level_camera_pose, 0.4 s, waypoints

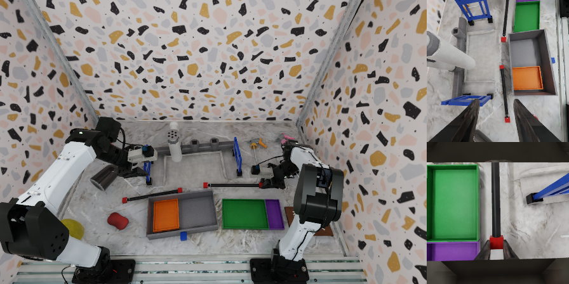R 225 803 439, -47 88 -1, 0 1 100, 22. L -239 654 423, 56 81 17, 10 13 -99, 52. Camera 873, 1 77 64, 100 -1 0
R556701360453588499500501600022 L440663356556581517510513401052

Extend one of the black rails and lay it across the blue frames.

R543692363453588504498494600000 L444669359554582519512514402052
